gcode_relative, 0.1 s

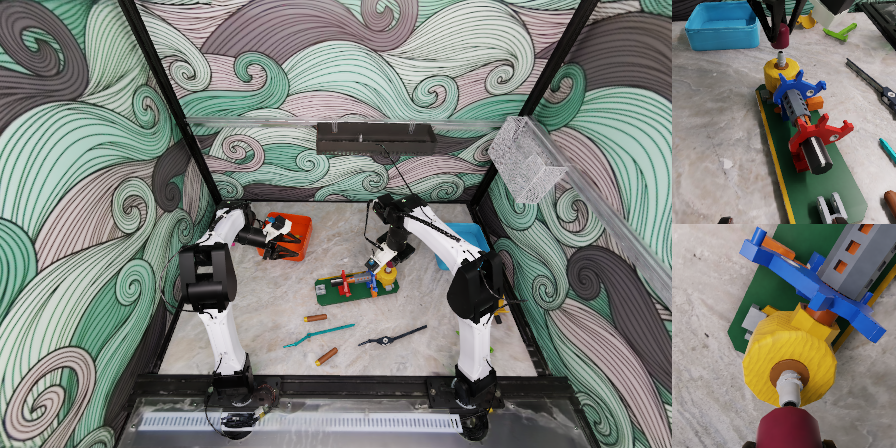R 345 -125 143, 0 -2 -100, 76 65 -1, 30. L 356 177 195, -4 -93 -36, -100 5 -3, 46. Camera -135 54 887, 65 0 -76, 1 -100 1

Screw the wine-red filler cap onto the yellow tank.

T1 G91 G1 X-0.2 Y0.4 Z-3.1 A0.3 B0.1 C0.0 S0.0
T2 G91 G1 X0.0 Y0.0 Z0.0 A0.0 B0.0 C0.0 S45.4
